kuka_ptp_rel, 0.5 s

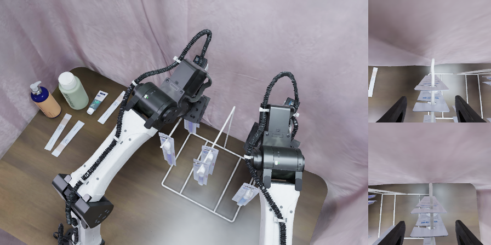R joints 22 113 133 -79 13 19, 438 -91 295, 56 -1 -83, 0 -100 1, 64. L joints -15 109 128 -74 -9 -12, 447 137 299, 58 1 -82, 0 -100 -1, 63. Camera 64 -43 1063, 38 20 -91, 46 -89 0

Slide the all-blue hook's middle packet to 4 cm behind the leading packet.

R: PTP_REL {A1 0.09, A2 0.05, A3 0.11, A4 -0.54, A5 0.06, A6 0.07}
R: GRIP(58.7)
L: PTP_REL {A1 0.06, A2 -0.47, A3 -0.73, A4 0.18, A5 -0.05, A6 -0.02}
L: GRIP(63.2)
